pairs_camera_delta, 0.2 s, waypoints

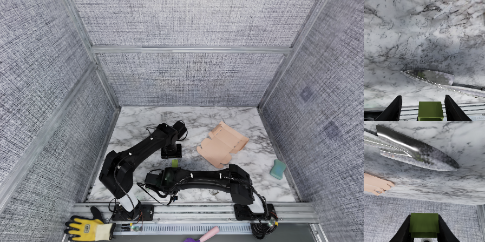R -36 256 785, 7 -3 100, -100 7 7, 32. L -47 196 817, 7 61 79, 100 -5 -4, 57. Camera 882, 0 -63 -77

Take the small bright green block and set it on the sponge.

R: position x=+19 y=+20 z=-24 rotation rx=+0.5 ry=+2.0 rz=+5.4 grip=-32 | L: position x=-60 y=-15 z=+3 rotation rx=+0.8 ry=+1.3 rz=+0.5 grip=-1
